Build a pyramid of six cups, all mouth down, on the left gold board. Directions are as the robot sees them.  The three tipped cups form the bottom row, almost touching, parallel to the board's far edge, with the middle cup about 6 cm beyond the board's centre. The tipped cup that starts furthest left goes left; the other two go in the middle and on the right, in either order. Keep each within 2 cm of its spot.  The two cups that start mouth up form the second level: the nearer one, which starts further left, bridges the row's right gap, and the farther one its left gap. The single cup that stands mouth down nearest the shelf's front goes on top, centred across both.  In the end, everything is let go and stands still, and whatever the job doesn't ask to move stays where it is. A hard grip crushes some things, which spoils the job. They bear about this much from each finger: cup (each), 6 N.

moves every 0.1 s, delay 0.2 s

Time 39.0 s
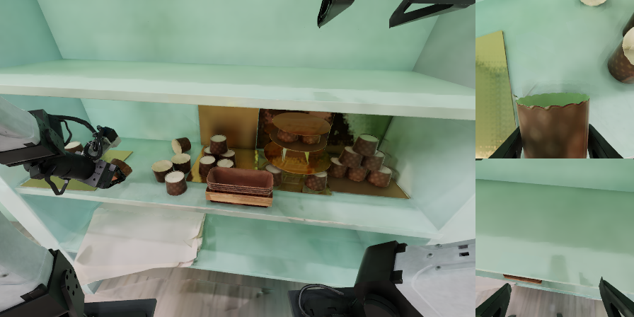C534 R537499326498554584600497505092 L412592359517574564591513460059

L503494508504528514500
L503496507504524512500
L502496508505520510500
L502496508505516507500
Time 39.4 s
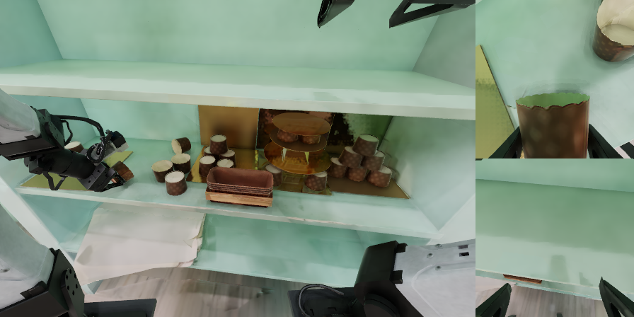C534 R537499326498554584600497505092 L412594359523578558576523439059

L503496508504514505500
L502497508504510503500
L502498509504507502500
L502499508503504500500
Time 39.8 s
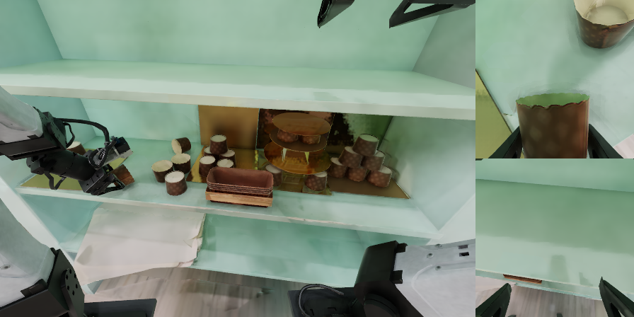C534 R537499326498554584600497505092 L413596358525580555566528430059

L502498507503503499500
L502498506502503499500
L502498506502502499500
L502498506502502499500
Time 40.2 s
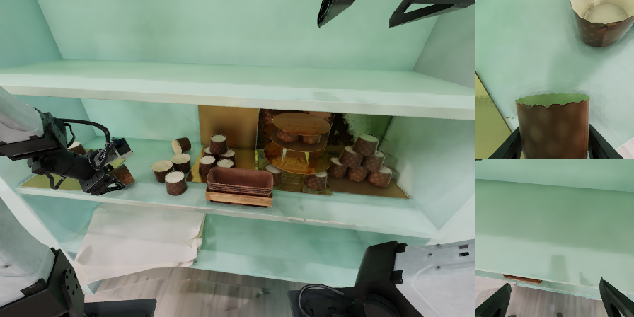C534 R537499326498554584600497505092 L412596359525579556564530429059

L502497506
L502497505
L501497504
L501497503
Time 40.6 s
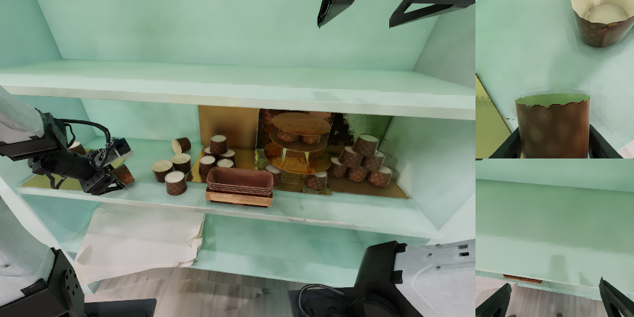C534 R537499326498554584600497505092 L413596359526579556564530429059

L501497503
L500497502
L500497502
L500497502
L500497502
L500497501
L500498501
hold
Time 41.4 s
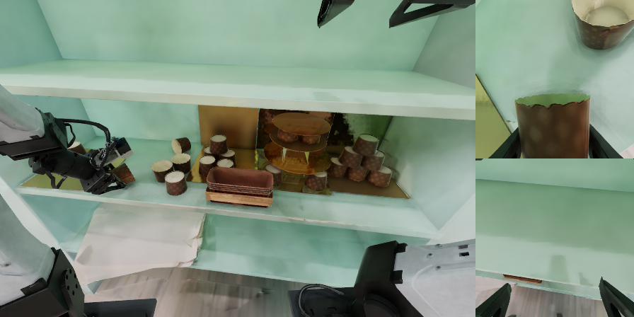C534 R537499326498554584600497505092 L413596360526578557564530429059

L499498501
hold
L500499500500500500513
L500499500500500500513
L500500499500500500507
L500499499
L501500500
